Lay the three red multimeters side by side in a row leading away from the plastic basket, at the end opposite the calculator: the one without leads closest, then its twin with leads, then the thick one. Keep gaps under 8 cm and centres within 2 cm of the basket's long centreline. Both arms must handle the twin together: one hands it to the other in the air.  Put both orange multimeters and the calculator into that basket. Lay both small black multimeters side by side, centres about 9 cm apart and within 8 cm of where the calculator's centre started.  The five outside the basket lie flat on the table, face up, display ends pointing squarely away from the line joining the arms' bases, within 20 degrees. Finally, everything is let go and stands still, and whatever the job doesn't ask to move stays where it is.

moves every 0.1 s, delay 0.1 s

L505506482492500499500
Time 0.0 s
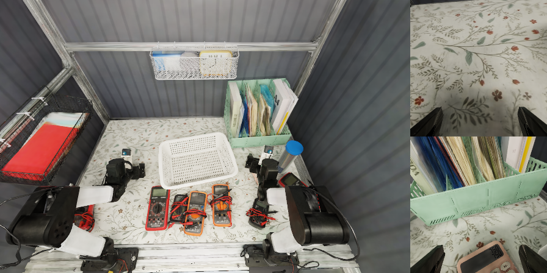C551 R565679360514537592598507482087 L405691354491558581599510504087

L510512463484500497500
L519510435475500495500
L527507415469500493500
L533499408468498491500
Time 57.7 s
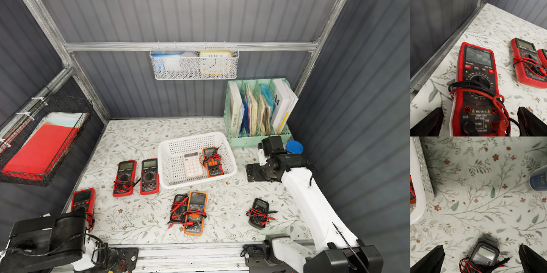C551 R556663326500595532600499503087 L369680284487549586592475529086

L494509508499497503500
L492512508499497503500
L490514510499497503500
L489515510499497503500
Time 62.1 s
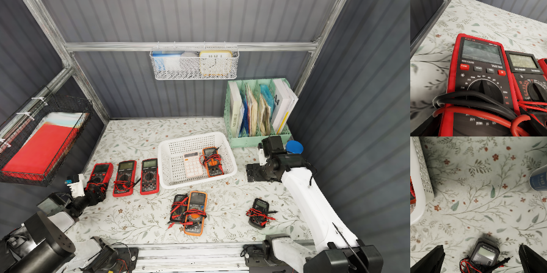C551 R556663326500595532600499503087 L372689324504551586597477509078

L496491511510503507490
L498495507508502505490
L501502502503501501490
L504509498499500498490
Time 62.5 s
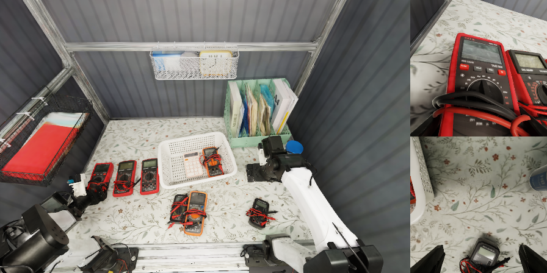C551 R556663326500595532600499503087 L371690325503550587597479509078

L504508497
L504507497
L504507497
L505507497499500497490
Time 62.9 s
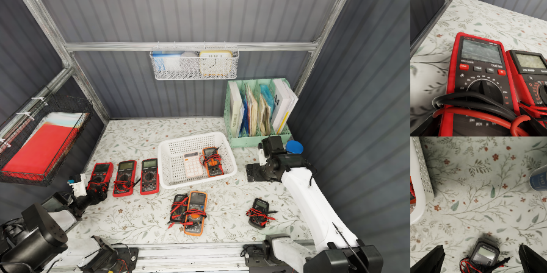C551 R556663326500595532600499503087 L371690325503549587598480508078

L505507496499500497490
L505507496499500497490
L505507496498500497490
L506507497498500497490
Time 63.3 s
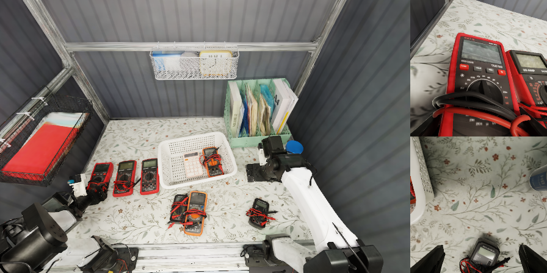C551 R556663326500595532600499503087 L371690325502549587598481508078

L506507497498500496490
L505506497498500496490
L504506496498500496490
L504506496497500496490
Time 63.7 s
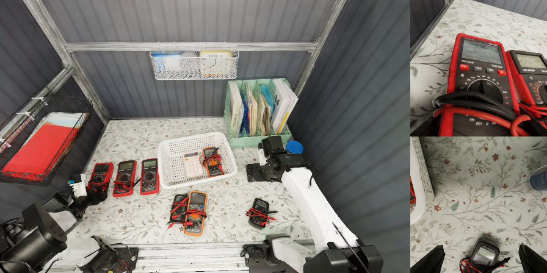C551 R556663326500595532600499503087 L371690325502548588598481508078

L505506497497500496514
L505506497498500496507
L504505497498500497506
hold
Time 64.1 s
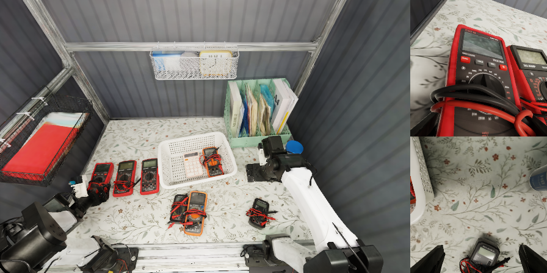C551 R556663326500595532600499503087 L373694323504552586597476510085

L498494503502501502500
L498494503502501502500
R503505490499508497500 L499490498500501507500
R506509479498516495500 L499486492498501512500
R506519458497528491500 L498480489498501516500
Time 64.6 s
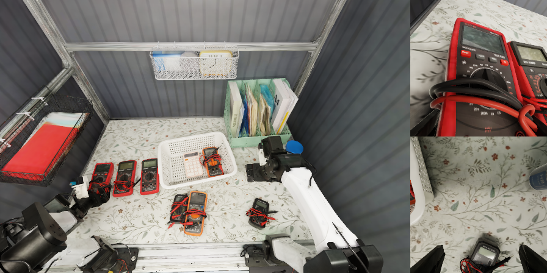C551 R555664324502595532600498499087 L373692322503553585597478510085

R508525440496537487500 L498479488498501520500
R506528435495538487500 L498484489498501518500
R507528438495537487500 L497488491499501516500
R508527452496529490500 L496490492500500514500
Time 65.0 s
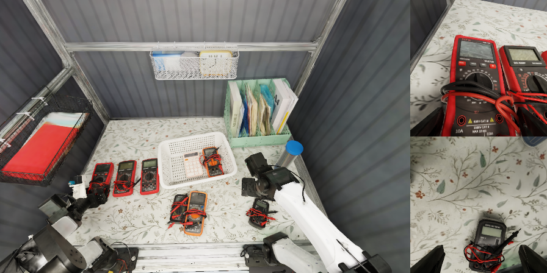C551 R553672306519596522596487474087 L374685319496553585599493509085

R507526463497522492500 L496489492500499513500
R508524479500513494500 L496488492501495512500
R507523490501505496500 L496487492501491511500
R508516495501502497500 L502492490498484508500
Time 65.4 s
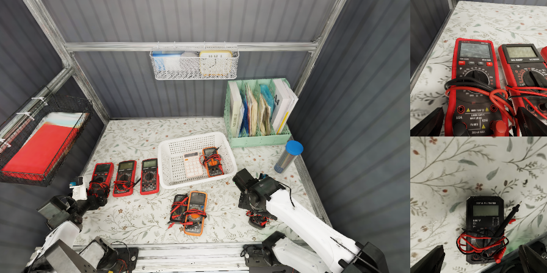C551 R553681297528595514590480462087 L375682316489552585599502511085

R508508497501501497500 L507495488496479505500
R506502499502501497500 L517489488488480503500
R506501499501501497500 L522484487480481500500
R507501499501501497500 L534478490464492496500
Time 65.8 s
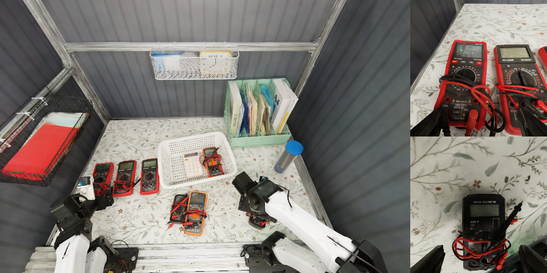C551 R553682297528595514590479462087 L386679315482557580598507517085

R507502499501501497500 L542473491452501494500
R506501499501500497500 L542473496451503493500
R506501499501500497500 L543478496454504493500
R506501498 L531484496467502496500
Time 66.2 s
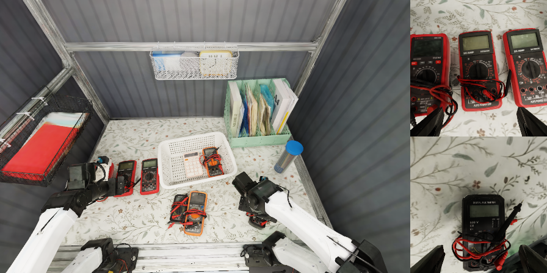C551 R554683297529595515590479462087 L404668319497589546600502502085

R504501499 L521484500479501498500
R502500499 L507487504492499500500
L501490508500499501500
L499492508504499501500
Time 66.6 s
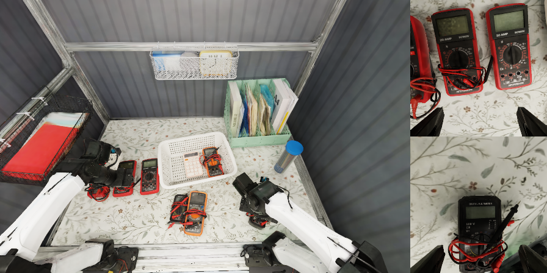C551 R555683296530594515589478461087 L409666319500596528600499500085

L498491510505500502500
L498491510505500502500
L499491510505500502500
L498491510505500502500
L498491510505500502500
L497492510505499501500
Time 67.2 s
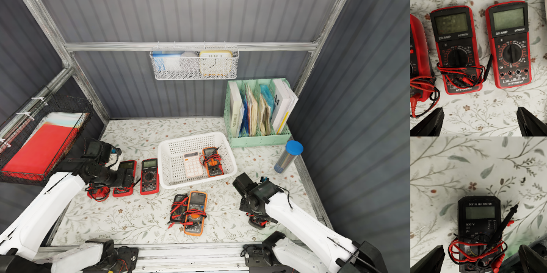C551 R555683296530594515589478461087 L409665319500596528600500500085

L498493509504499501500
L498496506503500501500
L499498504
hold
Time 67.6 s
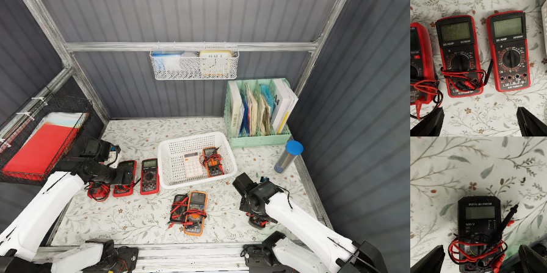C551 R555683296530594515589478461087 L409663321499595532600501501085

hold
hold
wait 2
R500507499
R499513498500498501500
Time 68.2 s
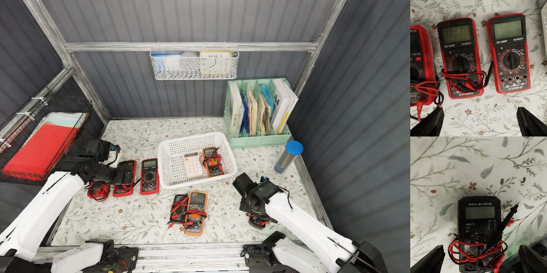C551 R555683296530594515589477461087 L409663322499595532600501501085

R500519498
R500521500
R500520502
R499519503501498501500
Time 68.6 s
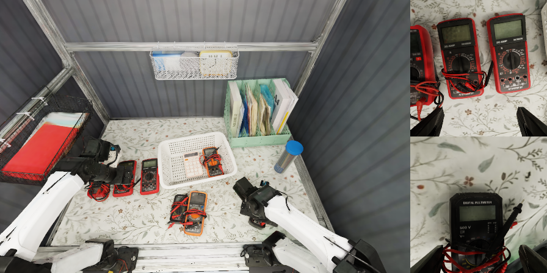C551 R556689294531594514589476462087 L409663322499595532600501501085

R498512504
R497506505
R498503505
R499502503
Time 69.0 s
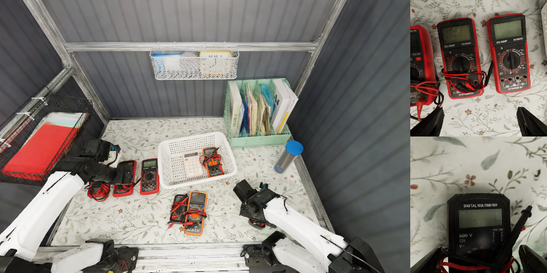C551 R556692295530594516589478461087 L409663322499595532600501501085

R499502502
hold
hold
hold
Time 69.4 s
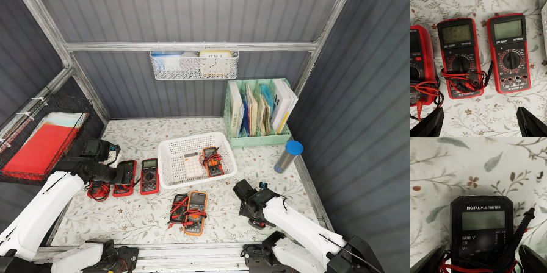C551 R556693295530594516590478462087 L409663322499595532600501501085

hold
hold
hold
R500500499500500501460
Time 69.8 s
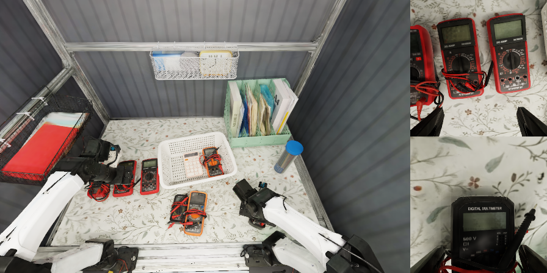C551 R556693295530594516590477463087 L409663322499595532600501501085

R500500499500500501460
R500500499500500501460
R500500499500500501460
R499500499500500501460
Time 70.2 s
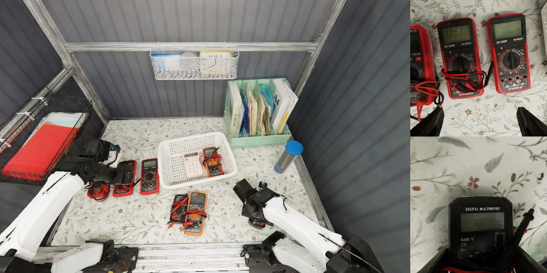C551 R556693295530594516590477463068 L409663322499595532600501501085

R501486498
R502472497500500499490
R502464504502497500490
R501462512503494499490
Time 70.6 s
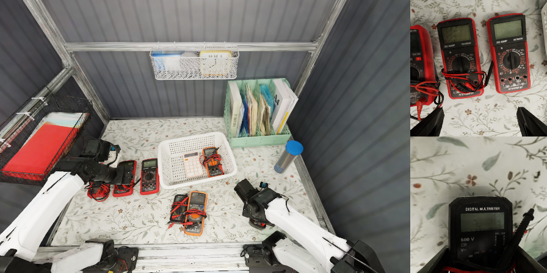C551 R556688295529594516591479463068 L409663322499595532600501501085

R505473533504486499490
R508483551504480498490
R517488573505473497490
R520488591508466497490
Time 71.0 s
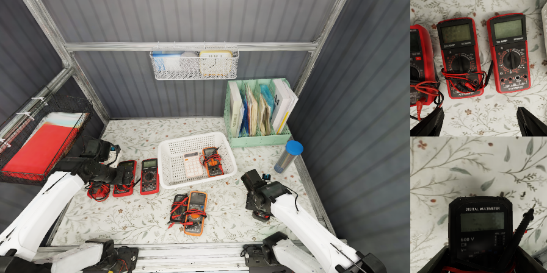C551 R560683304527594519594479472068 L409663322499595532600501501085

R525489600509465498490
R528489601511466499490
R528488588510474499490
R529487573508481499490
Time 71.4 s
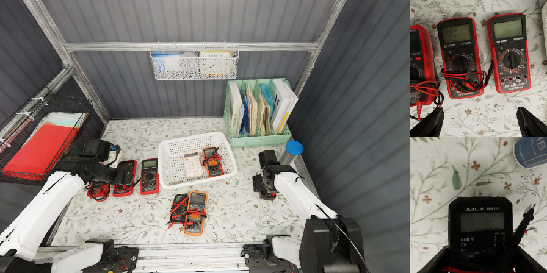C551 R571685328522595523598479495068 L409663322499595532600501501085

R520493551507489499490
R514501537507494499490
R505510522505497499490
R502515515504499500490
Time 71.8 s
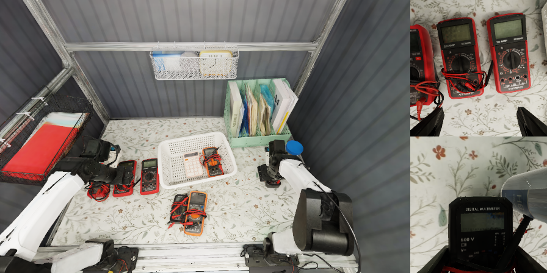C551 R577687338520594526598479501068 L409663322499595532600501501085

R501514509503499500490
R500512505502500500490
R500507506502500500490
R500505507502500500490
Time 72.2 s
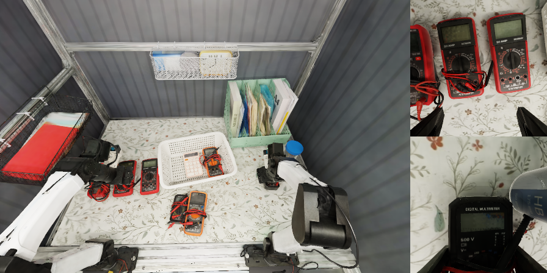C551 R577692336520595524598479502068 L409663322499595532600501501085

R500503508
R500502508
R500502508
R500502507
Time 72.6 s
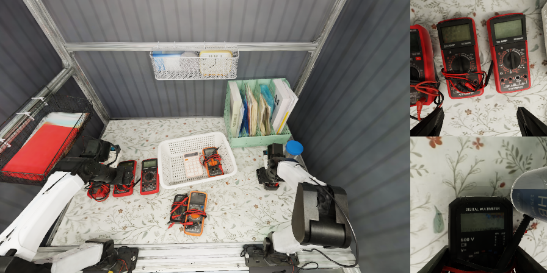C551 R577692336520595525598479502068 L409663322499595532600501501085

R500501507
R499501507
R499501506
R499501504
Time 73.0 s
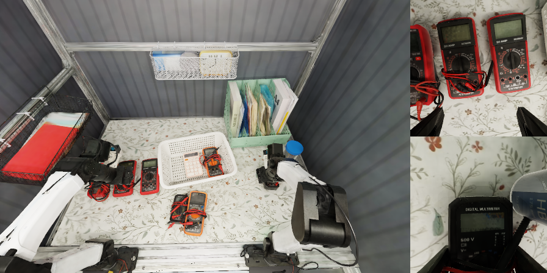C551 R577692337520594526598479502068 L409663322499595532600501501085

R499501503
R500501503
R500501503501500501514
R500500502500500501508
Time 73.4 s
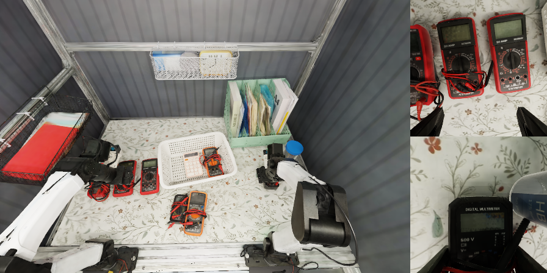C551 R577693338521594526598478502069 L409663322499595532600501501085

R499500501500499501507
R499498500
R500496501
R500496500
